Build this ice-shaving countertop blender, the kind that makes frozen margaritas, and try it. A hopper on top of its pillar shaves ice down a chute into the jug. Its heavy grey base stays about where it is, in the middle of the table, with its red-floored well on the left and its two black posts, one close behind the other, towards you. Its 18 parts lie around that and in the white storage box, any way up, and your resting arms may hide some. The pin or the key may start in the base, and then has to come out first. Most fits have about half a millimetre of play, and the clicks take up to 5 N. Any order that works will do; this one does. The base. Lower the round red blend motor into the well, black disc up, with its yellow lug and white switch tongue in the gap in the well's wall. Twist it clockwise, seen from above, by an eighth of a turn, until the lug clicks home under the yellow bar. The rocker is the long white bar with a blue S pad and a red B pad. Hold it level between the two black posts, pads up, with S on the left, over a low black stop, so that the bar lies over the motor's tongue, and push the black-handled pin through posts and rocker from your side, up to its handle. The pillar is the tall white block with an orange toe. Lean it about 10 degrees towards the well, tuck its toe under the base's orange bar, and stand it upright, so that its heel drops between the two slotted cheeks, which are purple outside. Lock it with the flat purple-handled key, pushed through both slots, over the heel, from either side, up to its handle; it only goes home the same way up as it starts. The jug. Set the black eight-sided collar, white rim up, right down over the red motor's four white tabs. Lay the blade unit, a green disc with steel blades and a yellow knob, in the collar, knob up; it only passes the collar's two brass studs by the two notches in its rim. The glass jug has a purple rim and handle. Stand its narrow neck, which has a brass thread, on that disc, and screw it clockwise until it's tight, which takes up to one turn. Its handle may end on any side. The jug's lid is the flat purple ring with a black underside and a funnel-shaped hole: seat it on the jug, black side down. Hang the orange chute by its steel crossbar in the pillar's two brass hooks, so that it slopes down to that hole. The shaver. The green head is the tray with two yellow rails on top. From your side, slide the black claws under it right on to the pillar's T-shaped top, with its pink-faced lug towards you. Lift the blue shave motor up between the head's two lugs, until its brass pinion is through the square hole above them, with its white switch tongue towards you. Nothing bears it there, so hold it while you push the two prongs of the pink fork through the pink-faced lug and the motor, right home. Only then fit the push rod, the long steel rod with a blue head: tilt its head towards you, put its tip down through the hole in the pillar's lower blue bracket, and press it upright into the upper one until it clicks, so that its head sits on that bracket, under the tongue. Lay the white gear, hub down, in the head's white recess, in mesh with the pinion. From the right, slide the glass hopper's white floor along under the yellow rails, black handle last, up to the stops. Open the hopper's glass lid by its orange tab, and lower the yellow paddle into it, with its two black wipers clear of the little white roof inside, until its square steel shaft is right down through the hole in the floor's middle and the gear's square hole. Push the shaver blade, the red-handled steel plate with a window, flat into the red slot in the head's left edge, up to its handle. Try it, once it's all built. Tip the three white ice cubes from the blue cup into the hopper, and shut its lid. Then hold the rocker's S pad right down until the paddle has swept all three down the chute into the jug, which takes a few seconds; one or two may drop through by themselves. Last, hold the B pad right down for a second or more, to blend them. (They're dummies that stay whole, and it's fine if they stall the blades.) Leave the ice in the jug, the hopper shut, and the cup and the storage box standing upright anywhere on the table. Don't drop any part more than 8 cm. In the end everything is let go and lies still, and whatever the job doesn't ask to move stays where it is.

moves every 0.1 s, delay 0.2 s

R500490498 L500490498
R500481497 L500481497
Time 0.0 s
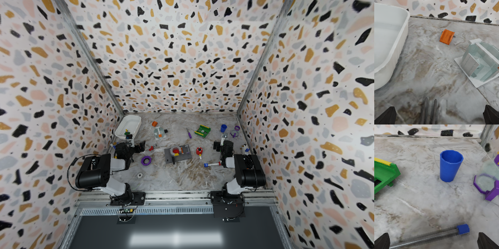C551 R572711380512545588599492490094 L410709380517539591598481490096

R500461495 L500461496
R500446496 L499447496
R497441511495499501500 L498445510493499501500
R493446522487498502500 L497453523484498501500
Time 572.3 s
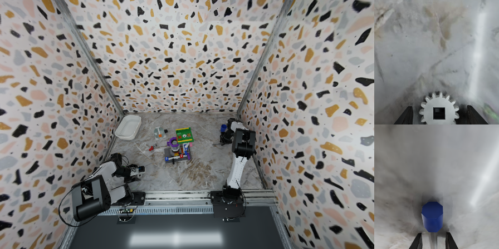C551 R575726383480598498512501401026 L421725321547588510517502402058

L501500502
L501500502
hold
R500501499500500500474 L500500501500500500460
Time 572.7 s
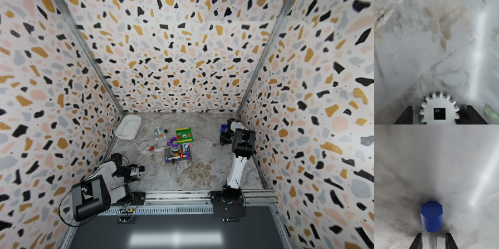C551 R574726383480598498512501401026 L421725321547588510517502402059

R500500500500500500474 L500500501500500500460
R500500500500500500491 L500500500500500500460
R500500500500500500495 L500500500500500500461
R500500500500500500495 L500500500500500500461
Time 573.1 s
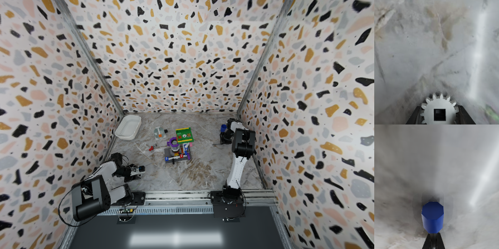C551 R574726383480598498512500401005 L421725321547588510518502402040

R500500500500500500495 L500499500500500500461
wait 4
R500491500 L500491500
R500481500 L500482500
R499469500 L500472507
R499456502 L499466515
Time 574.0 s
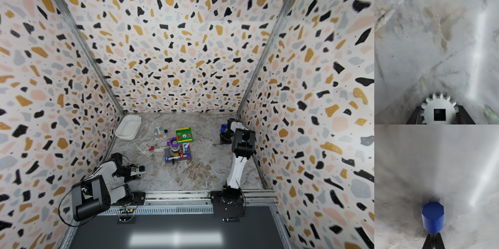C551 R574726383480598497512500401005 L421725321547588510518502402040

R495450494504497498495 L506471517497496500490
R490448482506494496495 L512477515494491501490
R489453478506493496495 L513486510492489500490
R488459472506491495495 L513490509492485501490
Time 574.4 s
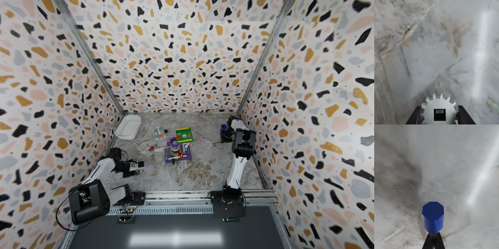C551 R574719383481598497513499401005 L422716326546588512517504402040

R489466469506489494495 L513492511493482502490
R488469462506488493495 L515493512495481503490
R492473475507490494495 L507493514498483503490
R490474477508488492495 L510492517499480503490
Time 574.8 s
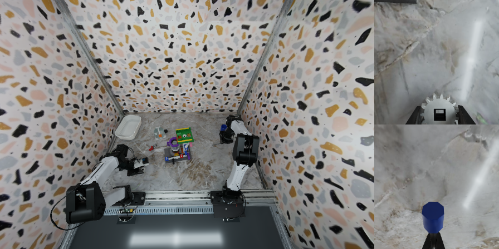C551 R569709373486599499521502402005 L429714327546588507526494404040

R488478475508486490495 L517490518499478502490
R488482476506486490495 L517490517500481502490
R487480480508485488495 L521487517500477499490
R487481483509483486495 L526485518499473497490
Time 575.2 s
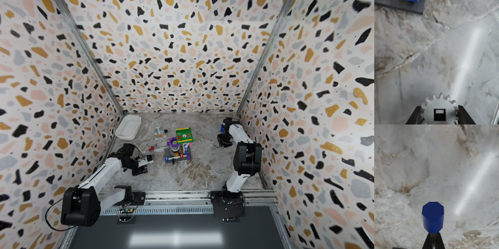C551 R564704364493600502533504406005 L435713327545589507539488409040

R483484483508481483495 L534481515499472494490
R482483488509481482495 L537479514498470492490
R484483494511482481495 L537477512498469490490
R485484495511483481495 L537475511497469488490
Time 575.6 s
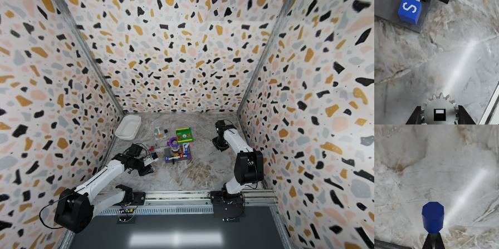C551 R557701357505600506551503414005 L445710326546588509554481418040

R485482497513483481495 L537474510496469486490
R485479500515484482495 L537473509496470485490
R484477500516485483495 L536474509496471484490
R484475500517485484495 L535474509496471482490
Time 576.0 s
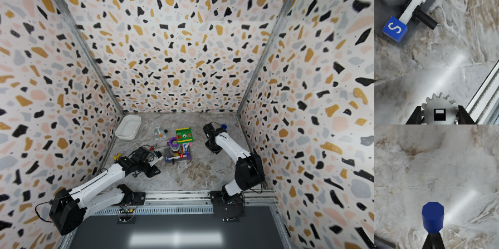C551 R549699353520597516570497429005 L457706322551585512568468434040

R482474500519485485495 L532475512496471482490
R482473499520485486495 L530479514496471482490
R481471498521486487495 L526482518496471482490
R480469498522486488495 L524484521497472481490
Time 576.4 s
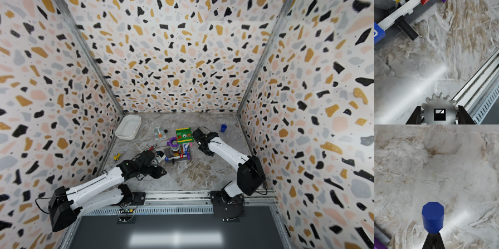C551 R540695351530590533583493445005 L467702319559579515575453454040

R479467497523486490495 L522484525499472480490
R479466495523486491495 L521483527500472480490
R479464493524486493495 L519482529501472479490
R478463492525486495495 L518481532502472479490
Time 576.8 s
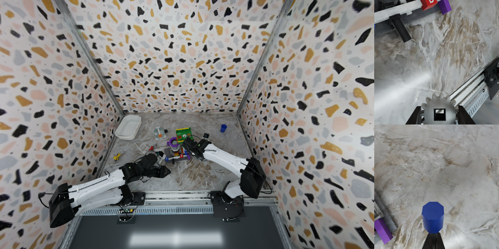C551 R531689348532579553592489462005 L473702319564574521576440477040

R478462489525486497495 L515482533502472479490
R478461488526487498495 L514481533502473478490
R478459486526487500495 L511479531502474478490
R479459484526487501495 L510478529502476478490
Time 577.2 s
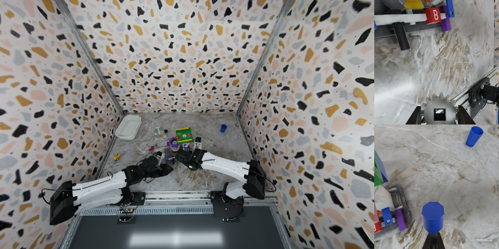C551 R521683343524565572597488479005 L477702323568566532570429498040

R488466491520492503495 L508478525504481482490
R489466489520492504495 L507478523505484484490
R487465485521490505495 L505479521505485485490
R489470487517491505495 L504481518505488488490
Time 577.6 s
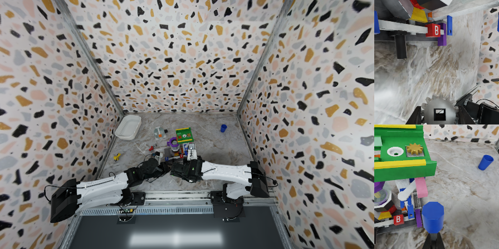C551 R513675336511550586599488494005 L479702327570558541559420513040

R486470485518490507495 L503483516505490491490
R484470484519489509495 L503483514506492493490
R479485494518487509495 L502484513506494494490
R478498511516488510495 L502485513507495495490
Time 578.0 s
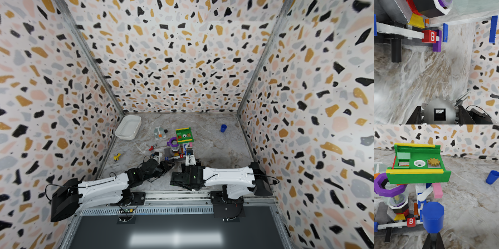C551 R508671331499537593599490505005 L479701328571554546552417518040

R482500520512492510495 L501486513507495496490
R488486528515494512495 L501486512507495496490
R494475535518493513495 L501487512506495496490
R501471535518494513495 L501487512506495496490
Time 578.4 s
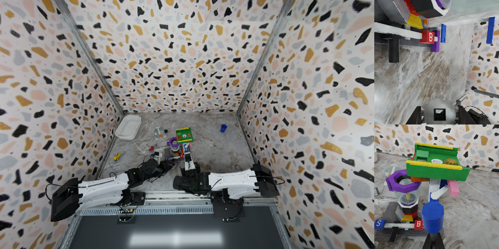C551 R505677332487527595598489517005 L480700328571553546551416518040

R497476529515494512495 L501487512506495496490
R492483520512494512495 L501487512506495496490
R488488512509494511495 L501487512506495496490
R489492508507495511495 L501488511506496497490
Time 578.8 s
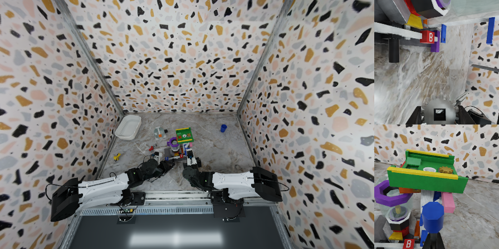C551 R507680342485516598598488517005 L480700329571553547551416518040

R492489506505496511495 L500491508504497497490
R494488506504497511495 L500494505503498498490
R495488505504498510495 L500496503
R495492505503498508495 L500497502
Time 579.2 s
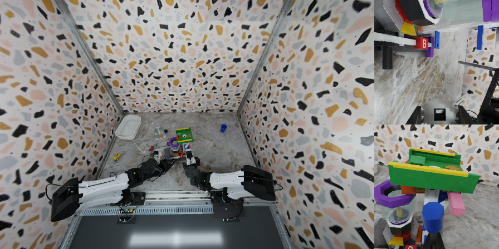C551 R505683344481512598597489520005 L480698331571549551548414516040

R496495504503498507495 L499498502
R497494505503498508495 L499498502
R497494505503498508495 L499499502
R497491504503498508495 L499499501
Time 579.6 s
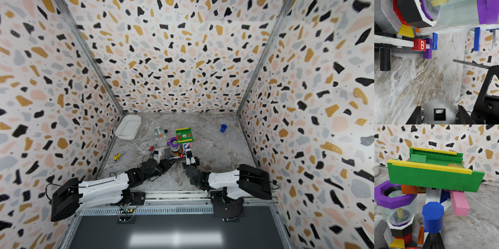C551 R505685345481511597597490520005 L480697331571548551547413516040

R496488503503498508495 L500499501
R497486502502498507495
R497486502502499507495 L499498502
R498487502502499506495 L499499502
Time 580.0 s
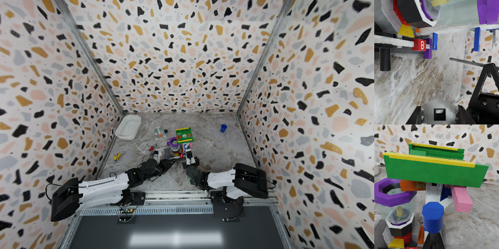C551 R505687346480511597597491521005 L480697331571548552547413516040

R498487502502499506495
R498487502502499506495
R498487502502499506495
R498487502502499506495
R498487502502499506495
R498487501502499506495
R498488501502499505495
R498490500502499504495
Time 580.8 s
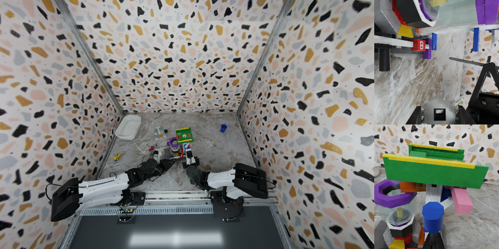C551 R505686346480510597597492521005 L480697331571548552547413516040

R498493500501499503495
R499494500
R499494500
R499494500
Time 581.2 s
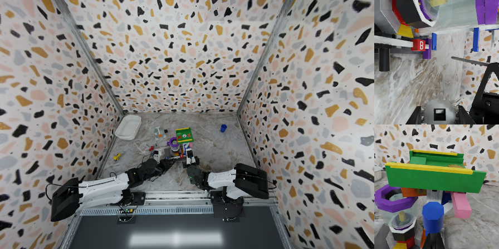C551 R504685346479509597597495522005 L480697331571548552547413516040

R499495500
R499496500
R499496501
R499496501
R499496500
R499496500
R499496500
R499496500
R499496500
R499501502501501502495
R498507504501501503495
R498513505501501503495
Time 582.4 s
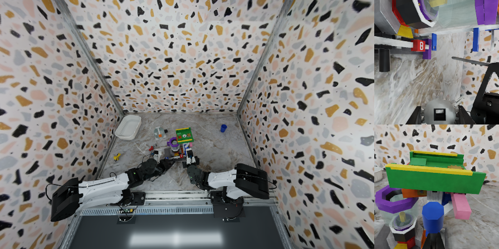C551 R504684346479508597597495522005 L480697331571548552547413515040

R498518505501501503495
R500512503501501503495
R500510503501501504495
R500507503501501504495
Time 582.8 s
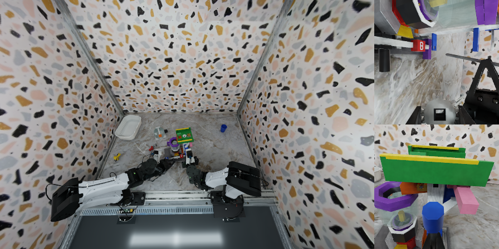C551 R503689348480508598598497521005 L480697331571548552547413515040

R501510503
R501511502
R501511502500500502495
R501511502
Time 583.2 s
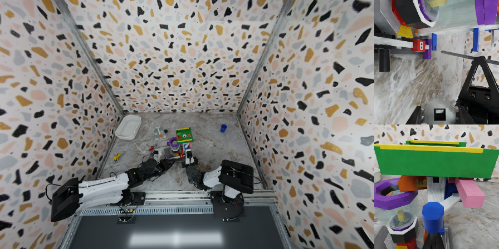C551 R503691349480506598598499520005 L480697331571548552547413515040

R501511502
R501510502
R501508501
R501506500
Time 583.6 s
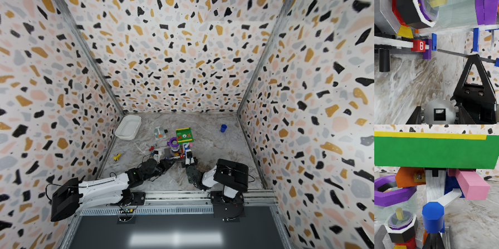C551 R503693350480506598598500520005 L480697331571548552547413515040

R502505500
R502505500
R502506500
R502506499
